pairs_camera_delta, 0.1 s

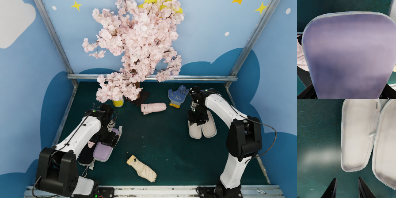R 259 140 913, -3 64 77, 100 3 1, 36. L -218 230 831, -4 64 76, 97 21 -12, 86. Camera 891, 3 -63 -78

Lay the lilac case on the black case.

R: grip=-1 | L: position x=-43 y=-2 z=-5 rotation rx=+0.7 ry=-0.2 rz=-1.0 grip=-5
